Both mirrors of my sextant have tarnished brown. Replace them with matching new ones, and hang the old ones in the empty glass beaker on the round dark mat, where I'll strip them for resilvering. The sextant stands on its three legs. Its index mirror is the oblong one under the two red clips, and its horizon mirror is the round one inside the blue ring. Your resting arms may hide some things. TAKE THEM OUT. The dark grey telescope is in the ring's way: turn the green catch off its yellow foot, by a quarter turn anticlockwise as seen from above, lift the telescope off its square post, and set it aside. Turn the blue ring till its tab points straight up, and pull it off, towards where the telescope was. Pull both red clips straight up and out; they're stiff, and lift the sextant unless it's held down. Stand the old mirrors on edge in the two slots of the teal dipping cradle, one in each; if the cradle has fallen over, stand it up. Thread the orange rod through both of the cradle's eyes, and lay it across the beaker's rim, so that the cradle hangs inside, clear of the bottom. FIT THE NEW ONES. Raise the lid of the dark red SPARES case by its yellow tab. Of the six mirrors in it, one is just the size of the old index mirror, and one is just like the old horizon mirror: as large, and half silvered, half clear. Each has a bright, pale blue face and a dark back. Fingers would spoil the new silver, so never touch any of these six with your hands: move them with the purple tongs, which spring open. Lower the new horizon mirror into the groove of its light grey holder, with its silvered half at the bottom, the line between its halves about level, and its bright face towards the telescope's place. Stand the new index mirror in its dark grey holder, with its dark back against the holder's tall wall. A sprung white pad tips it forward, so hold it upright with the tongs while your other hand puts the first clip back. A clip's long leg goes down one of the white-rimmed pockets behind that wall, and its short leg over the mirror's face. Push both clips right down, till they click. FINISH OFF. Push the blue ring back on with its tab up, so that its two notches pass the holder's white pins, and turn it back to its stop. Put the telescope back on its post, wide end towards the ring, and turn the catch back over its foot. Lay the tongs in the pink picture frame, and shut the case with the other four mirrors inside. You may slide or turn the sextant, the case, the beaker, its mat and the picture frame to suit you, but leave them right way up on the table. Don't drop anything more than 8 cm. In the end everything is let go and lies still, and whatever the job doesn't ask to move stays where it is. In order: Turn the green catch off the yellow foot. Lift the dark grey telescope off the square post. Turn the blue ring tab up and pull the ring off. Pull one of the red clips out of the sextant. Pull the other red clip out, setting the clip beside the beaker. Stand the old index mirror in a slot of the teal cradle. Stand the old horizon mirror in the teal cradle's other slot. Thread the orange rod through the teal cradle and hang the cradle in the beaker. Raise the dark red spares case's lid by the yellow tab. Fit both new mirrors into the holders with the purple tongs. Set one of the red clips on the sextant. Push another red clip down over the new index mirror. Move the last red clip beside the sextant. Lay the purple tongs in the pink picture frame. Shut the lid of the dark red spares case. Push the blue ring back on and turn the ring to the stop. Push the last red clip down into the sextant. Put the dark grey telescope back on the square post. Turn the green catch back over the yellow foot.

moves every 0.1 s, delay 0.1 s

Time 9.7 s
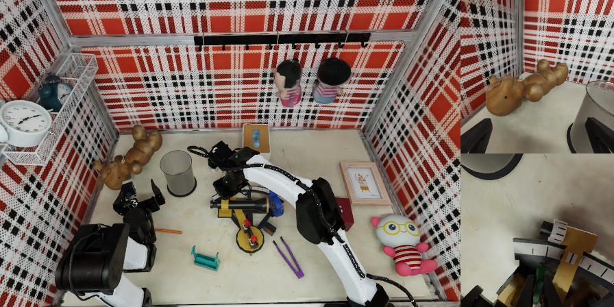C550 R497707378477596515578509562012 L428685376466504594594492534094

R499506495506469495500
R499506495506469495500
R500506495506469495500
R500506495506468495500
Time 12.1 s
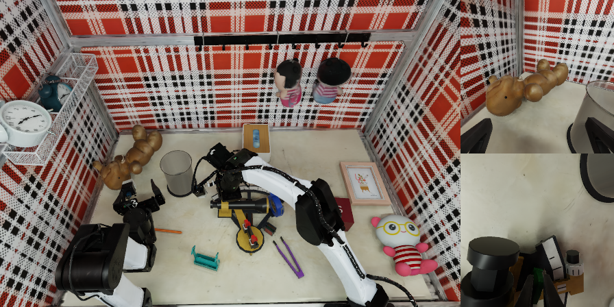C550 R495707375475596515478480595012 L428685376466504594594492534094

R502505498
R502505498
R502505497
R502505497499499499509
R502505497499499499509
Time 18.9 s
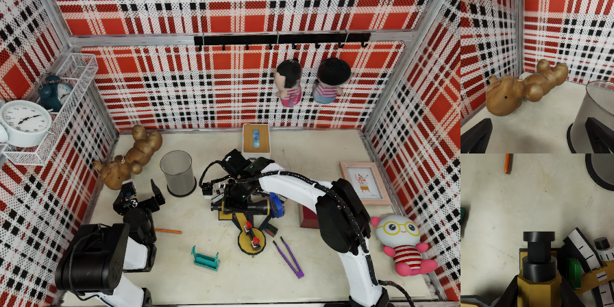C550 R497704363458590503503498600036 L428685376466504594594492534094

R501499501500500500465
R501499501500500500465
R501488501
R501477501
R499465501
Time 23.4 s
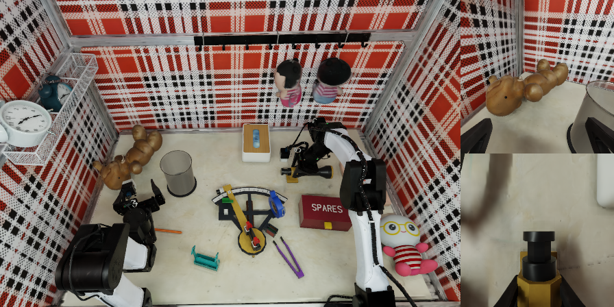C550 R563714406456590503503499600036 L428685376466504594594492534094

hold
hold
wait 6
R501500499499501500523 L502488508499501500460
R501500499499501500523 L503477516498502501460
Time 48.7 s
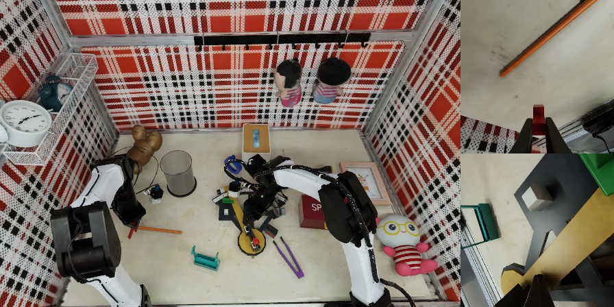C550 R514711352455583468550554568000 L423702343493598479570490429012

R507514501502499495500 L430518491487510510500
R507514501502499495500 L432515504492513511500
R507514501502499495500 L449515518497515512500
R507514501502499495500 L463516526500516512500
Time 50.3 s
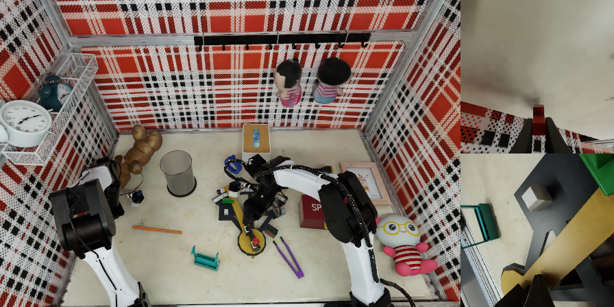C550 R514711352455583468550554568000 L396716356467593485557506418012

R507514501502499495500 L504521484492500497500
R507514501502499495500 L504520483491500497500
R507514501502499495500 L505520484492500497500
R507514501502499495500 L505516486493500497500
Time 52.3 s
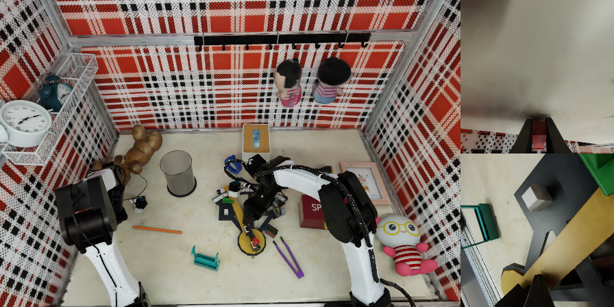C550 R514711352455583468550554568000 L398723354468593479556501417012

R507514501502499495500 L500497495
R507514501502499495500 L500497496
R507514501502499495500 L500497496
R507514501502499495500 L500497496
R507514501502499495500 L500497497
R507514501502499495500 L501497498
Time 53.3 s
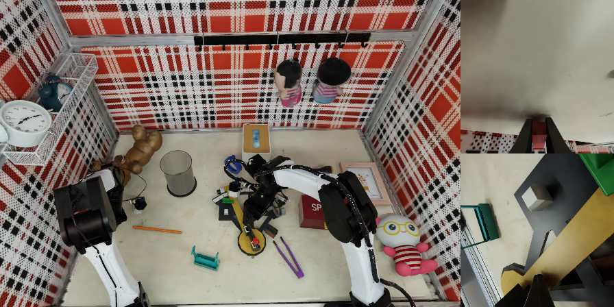C550 R514711352455583468550554568000 L398722352470593478557499418012

R507514501502499495500 L499497502
R507514501502499495500 L499497503
R507514501502499495500 L499497504
R507514501502499495500 L498497504
R507514501502499495500 L499497502502500501490
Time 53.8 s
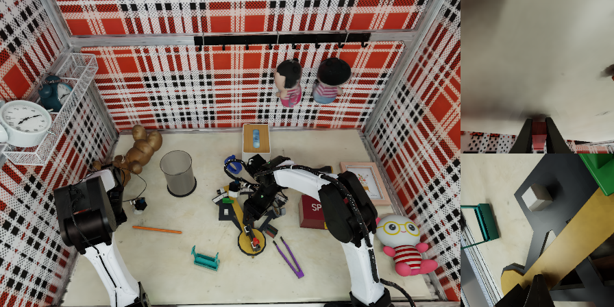C550 R514711352455583468550554568000 L398722351470593477557498418012

R507514501502499495500 L500498500
R507514501502499495500 L500498500501500501519
R507514501502499495500 L499497503502500501519
R507514501502499495500 L498497505502500501516
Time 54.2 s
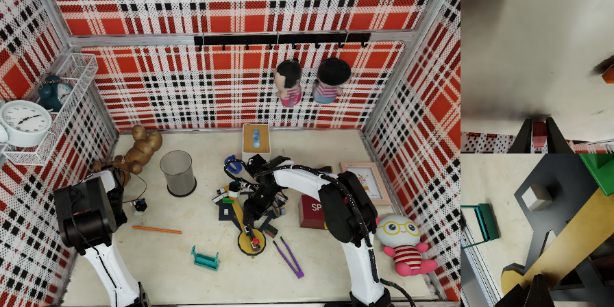C550 R514711352455583468550554568000 L399722350471593476557497418021

R507514501502499495500 L498498506
R507514501502499495500 L498498506
R507514501502499495500 L498498506503500501500
R507514501502499495500 L498485506503500502500
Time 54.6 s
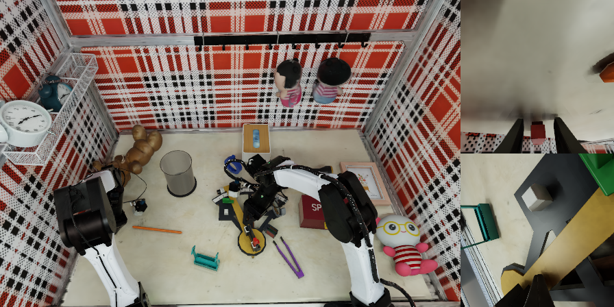C550 R514711352455583468550554568000 L399722350471593476557497418030

R507514501502499495500 L498473506503500501500
R507514501502499495500 L498474506
R507514501502499495500 L498481505
R507514501502499495500 L499492500
R507514501502499495500 L500498498
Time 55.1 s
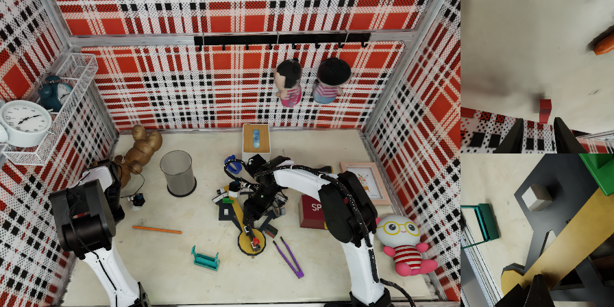C550 R514711352455583468550554568000 L398716352470593479557500418030

R507514501502499495500
R507514501502499495500
R507514501502499495500
R507514501502499495500 L499499502
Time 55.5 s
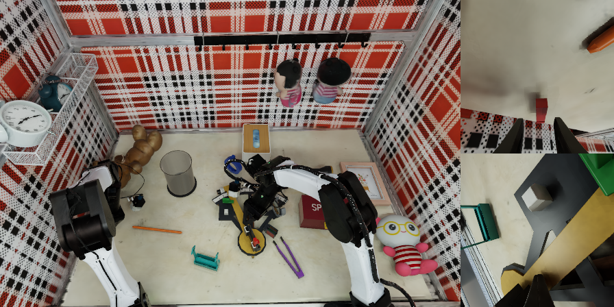C550 R514711352455583468550554568000 L398716351470593478557499418030

R507514501502499495500 L499499502
R507514501502499495500
R507514501502499495500
R507514501502499495500
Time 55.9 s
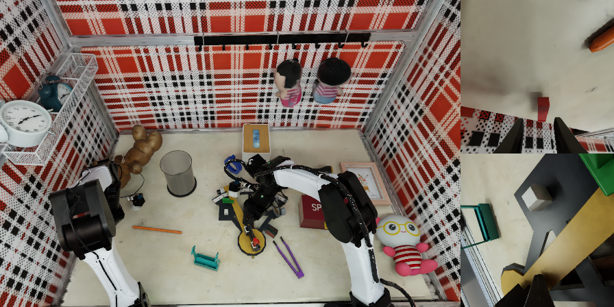C550 R514711352455583468550554568000 L398715351470593479557500418030

R507514501502499495500
R507514501502499495500 L500487503
R507514501502499495500 L501473507
R507514501502499495500 L510455512503501500500
R507514501502499495500 L521443514505502500500
R507514501502499495500 L539440511508502498500
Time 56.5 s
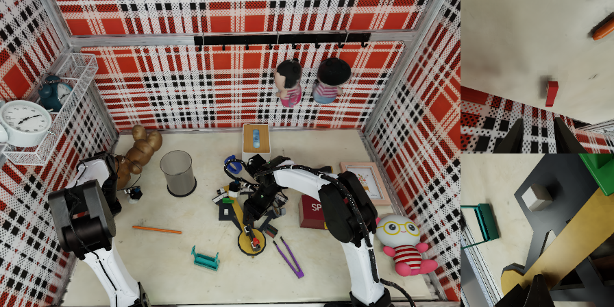C550 R514711352455583468550554568000 L397707355469593481557502418030

R507514501502499495500 L552441512510503497500
R507514501502499495500 L562450508511503494500
R507514501502499495500 L566457506511502493500
R507514501502499495500 L569465502512501491500
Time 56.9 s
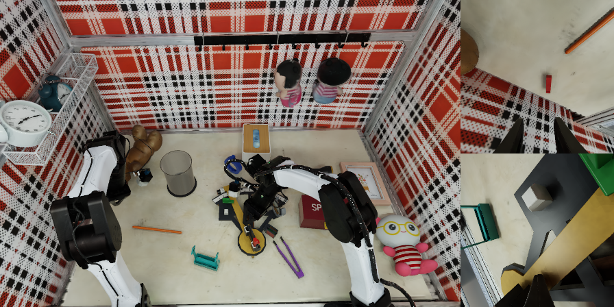C550 R514711352455583468550554568000 L412689361470595495552512416030

R507514501502499495500 L572468501514501490500
R507514501502499495500 L573472498514501488500
R507514501502499495500 L574474496515501486500
R507514501502499495500 L575479493514501484500
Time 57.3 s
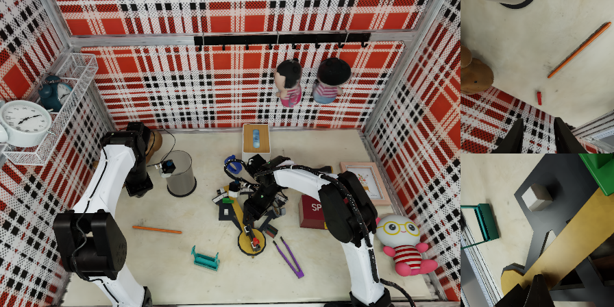C550 R514711352455583468550554568000 L434678362479597509549519415030

R507514501502499495500 L576483490513502483500
R507514501502499495500 L576488484511502481500
R507514501502499495500 L576491481509502480500
R507514501502499495500 L575494478508503478500
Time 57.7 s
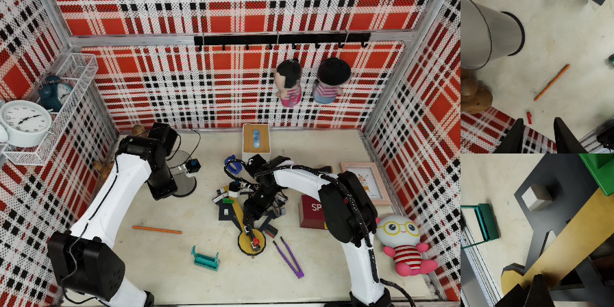C550 R514711352455583468550554568000 L457672357494597522546522414030

R507514501502499495500 L576495477508503477500
R507514501502499495500 L575498473506504476500
R507514501502499495500 L575500471505504476500
R507514501502499495500 L573505469502504476500
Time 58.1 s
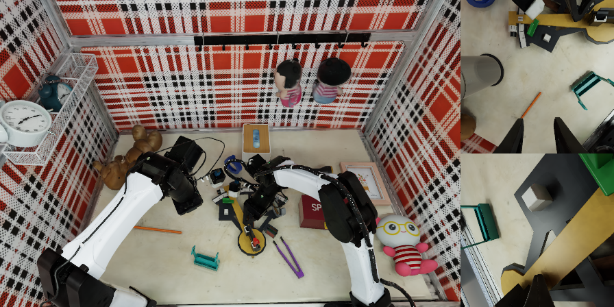C550 R514711352455583468550554568000 L479671346514595526543518412030

R507514501502499495500 L573508468501505475500
R507514501502499495500 L571516469499505476500
R507514501502499495500 L571521471499505477500
R507514501502499495500 L565528478499503479500
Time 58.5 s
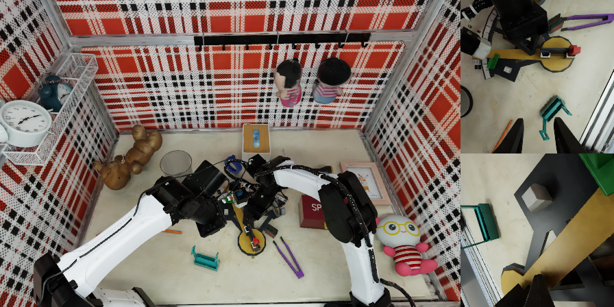C550 R514711352455583468550554568000 L498676333533592521538508408030

R507514501502499495500 L560532485500502481500
R507514501502499495500 L549529496501500485500
R507514501502499495500 L542525503502499487500
R507514501502499495500 L532514507503499490500
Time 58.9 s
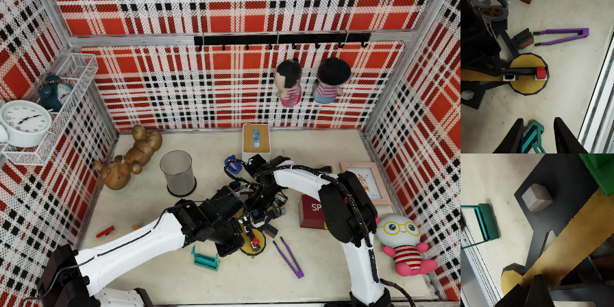C550 R514711352455583468550554568000 L511688325543589517535501406030

R507514501502499495500 L523505505503500491500
R507514501502499495500 L517499504503500493500
R507514501502499495500 L514499502502501494500
R507514501502499495500 L511501501501501495500
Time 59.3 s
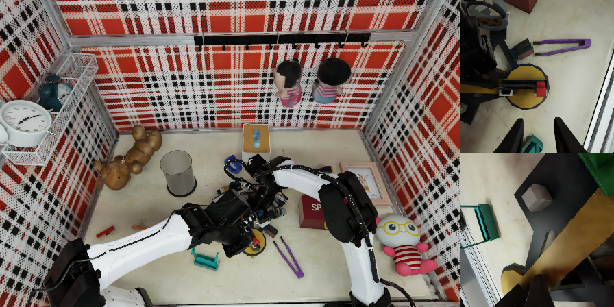C550 R514711352455583468550554568000 L515690327546587518536500407030

R507514501502499495500 L511501500501501496500
R507514501502499495500 L509501500501501497500
R507514501502499495500 L507501500
R507514501502499495500 L503501501
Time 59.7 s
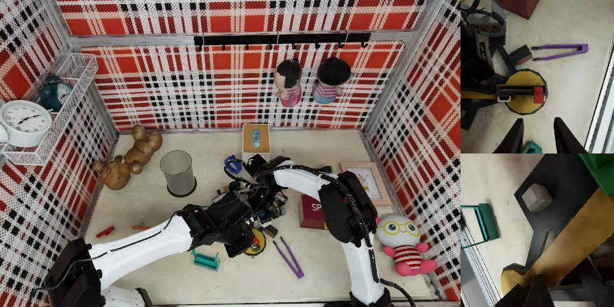C550 R514711352455583468550554568000 L517690327549585519536500407030

R507514501502499495500
R507514501502499495500
R507514501502499495500
R507514501502499495500
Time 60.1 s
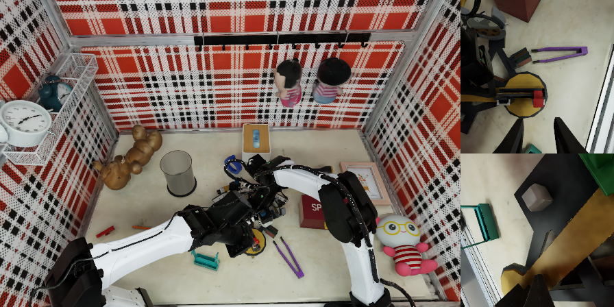C550 R514711352455583468550554568000 L518690327550584519536500407030

R507514501502499495500 L504509501
R507514501502499495500 L508518503
R507514501502499495500 L511522504
R507514501502499495500 L512521505
R507514501502499495500 L510509505
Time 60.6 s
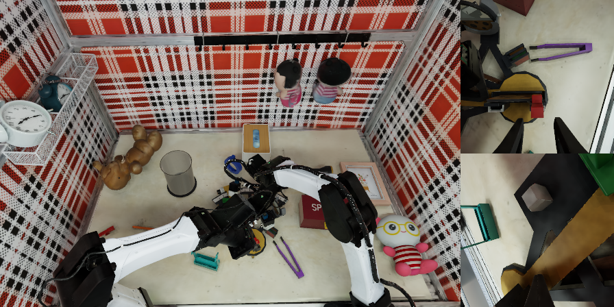C550 R514711352455583468550554568000 L519697327548586517535499406030

R507514501502499495500 L508501505503499498500
R507514501502499495500 L504497503502499498500
R507514501502499495500 L502497503
R507514501502499495500 L500498502
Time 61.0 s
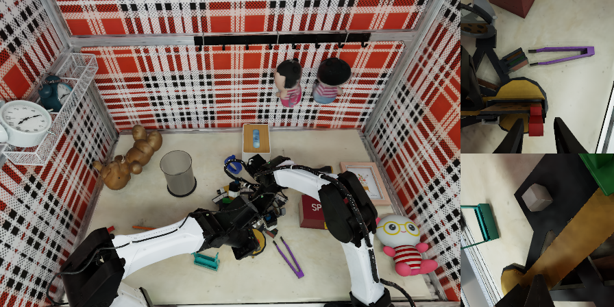C550 R514711352455583468550554568000 L522698328550585518535499406030

R507514501502499495500 L500499502
R507514501502499495500 L499499502
R507514501502499495500 L499499502
R507514501502499495500
R507514501502499495500
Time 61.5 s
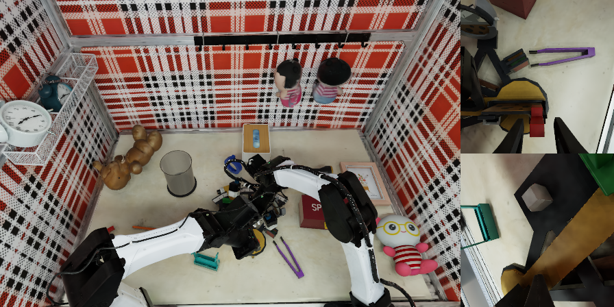C550 R514711352454583468550554568000 L522698328550585518536499407030

R507514501502499495500
R507514501502499495500
R507514501502499495500
R507514501502499495500 L500499500501500500470
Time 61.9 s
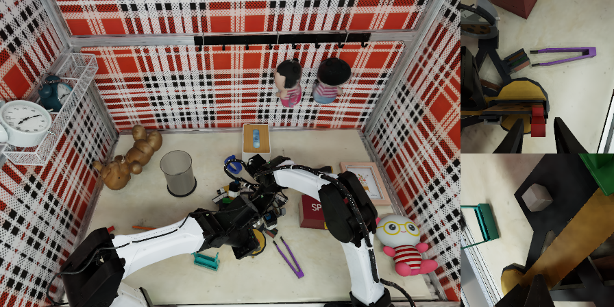C550 R514711352454583468550554568000 L522698328550585519536500407030

R507514501502499495500 L500499500501500500470
R507514501502499495500 L500499500500500500488
R507514501502499495500 L500499500500500500490
R507514501502499495500 L500499499500500500490
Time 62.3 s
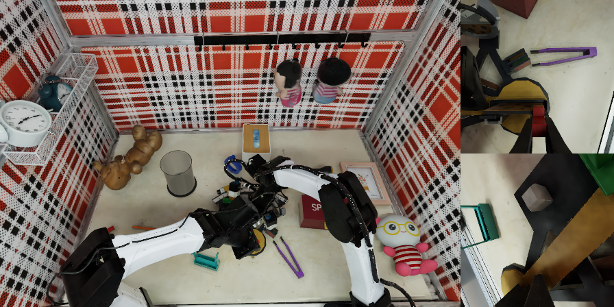C550 R514711352454583468550554568000 L522698329549585519536500407011

R507514501502499495500 L500499499500500500490
R507514501502499495500 L502485500
R507514501502499495500 L505471501
R507514501502499495500 L507460502
R508514501502500495500 L508453503
R508514501502500495500 L508464502
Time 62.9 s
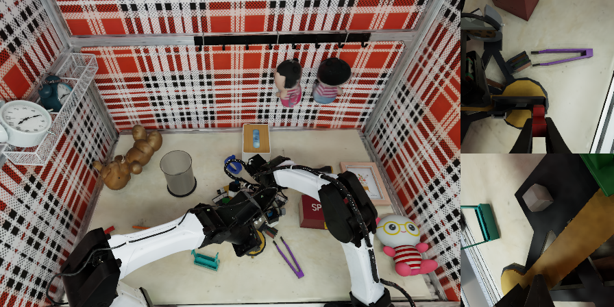C550 R513711352454583467550554568000 L522693329547586518536500407011

R508514501502499494500 L507476501501501497490
R508514501502499494500 L504487500
R508514501502499494500 L501494498
R508514501502500494500 L501494499
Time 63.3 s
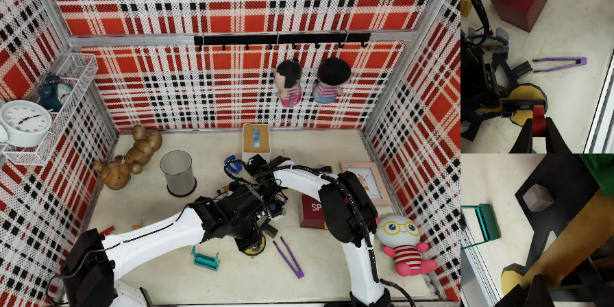C550 R513711352454583468550554568000 L523687329548585519536501407012

R508514501502500494500 L502493499
R508514501502499494500 L502493499
R508514501502499494500 L503494500
R508514501502499494500 L502496499
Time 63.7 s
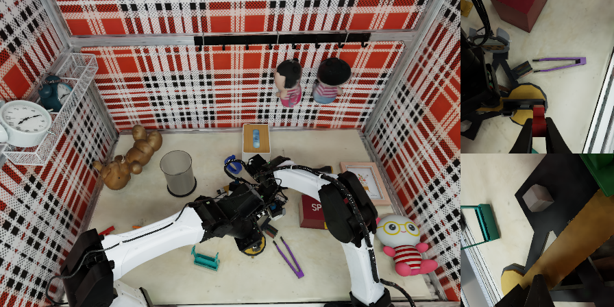C550 R513711352454583468550554568000 L524686329548585519536501407012

R508514501502499494500 L501498499
R508514501502499494500
R508514501502499494500
R508514501502499494500
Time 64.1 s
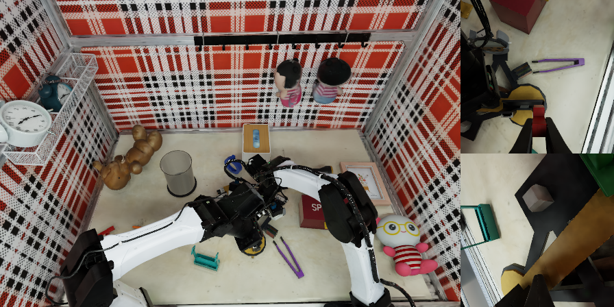C550 R513711352454583468550554568000 L524685329549585519536500407012

R508514501502499494500
R508503501502499494509 L494492490503504501509
R508492501502499494500 L487483480506507503500
R508486504503499495500 L472484479509511508500
R507481508505499496500 L459491485512512515500
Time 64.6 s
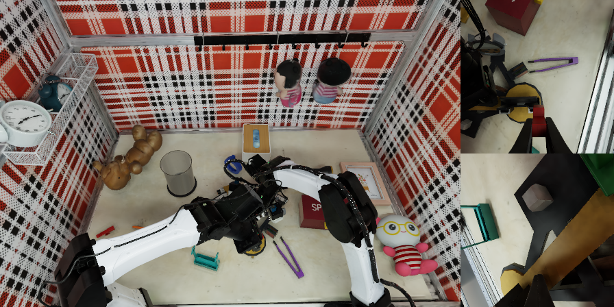C550 R514711352456584468550553568000 L523681325551584519531502405012

R504477517510499501527 L448509502511510522500
R502474527516499504527 L442523512510510528500
R504471535521502505515 L438532523508509531500
R504465542526505505500 L435535529507509533500
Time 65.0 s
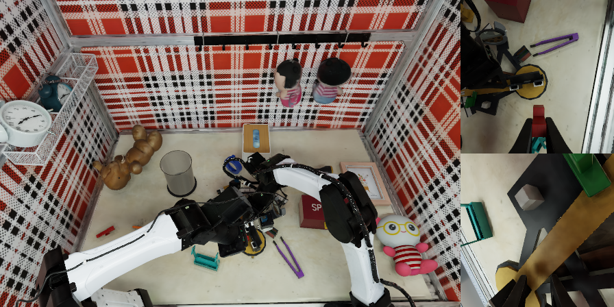C550 R515710354459587472552547571026 L510679324541588523519516403012

R508460540526512503500 L434538532504509533500
R511460533523517501500 L434542532500510534500
R513463518516522498500 L432545533497511535500
R513467507511525497500 L431545532494513534500
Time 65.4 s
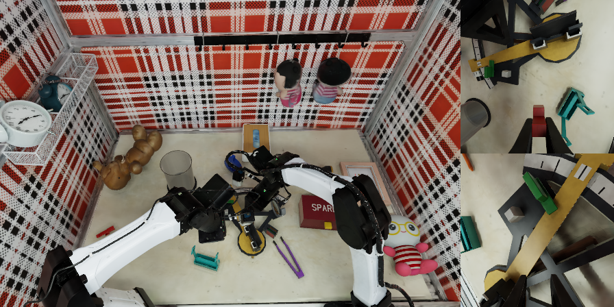C550 R517705362458591492558533574026 L493686336518595527509526404012

R514471494505527497500 L429543531492515532500
R511473484501527497500 L428541530490516531500
R510474474497526497500 L428540529488517528500
R510474468494525498500 L430538529487518527500
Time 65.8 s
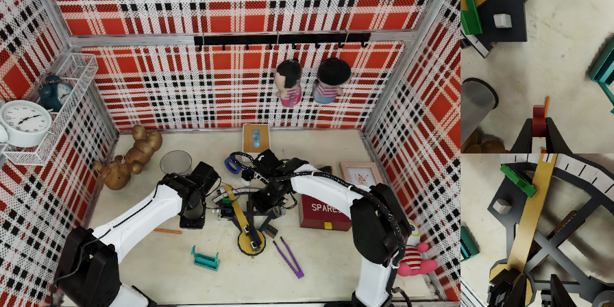C550 R522701358465593502576527559026 L472696348494598521494521402012

R512477461492523498500 L432535532488520524500
R512479457490520498500 L435532536489522522500
R509484463492515499500 L444527538493522519500
R505488471494511501500 L453525537495522517500
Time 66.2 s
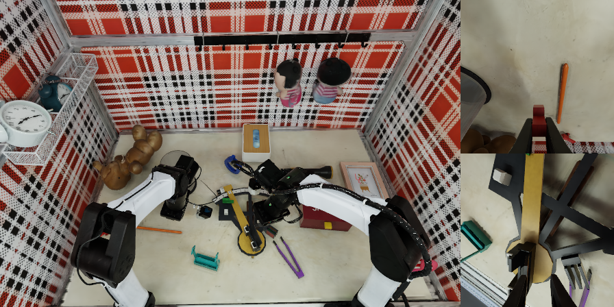C550 R525699345469595499587529540026 L452706359477596513476508403012

R503490483497508502500 L468525527497518513500
R502488493500505502500 L478527518497514511500
R500485499502503503500 L487528507497508508500
R499484501503502504500 L491530498495505506500
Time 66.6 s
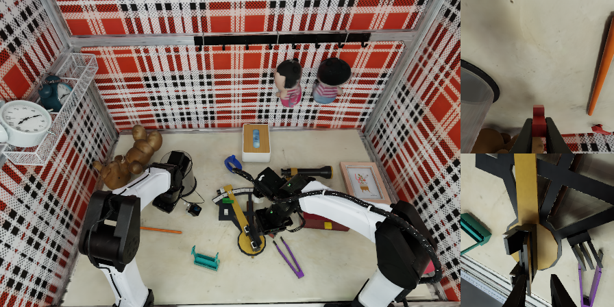C550 R526700339471596495590529532026 L444711369471594519461506408012

R499484501503501504500 L495531490494502505500
R499484501503501504500 L498530487494501505500
R499486501503500503500 L499529486494500505500
R499491500 L499529485494500504500
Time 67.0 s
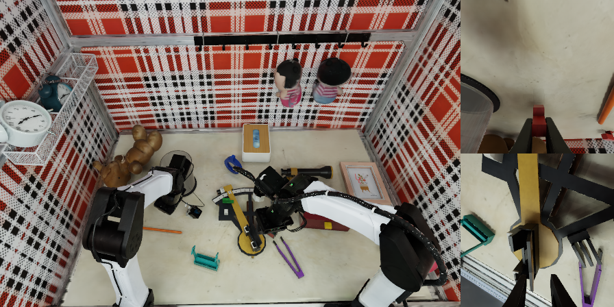C550 R526698339470595497590530532026 L445716370470593520458506410012

R500496500 L497524486494499504500
L494521486494498504500
L494520485493498503500
R498498501 L494520484493498503500
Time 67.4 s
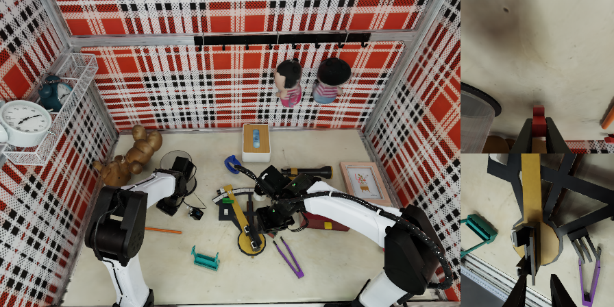C550 R526696339469595498590530532026 L445717371469592522457507410012

R498498501 L494520484492499503500
R498498502 L494520483492499503500
R498498502 L495519484492499502500
R498499501 L496516485492499502500
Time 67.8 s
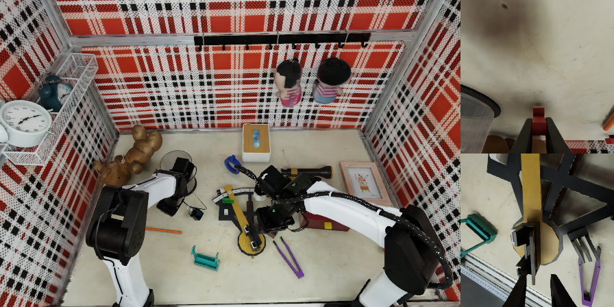C550 R526696339469595498590530532026 L445719371467592522457506410012

L497511487494499501500
L498510487494499500500
L498510487494499500500
L498510487494500500500
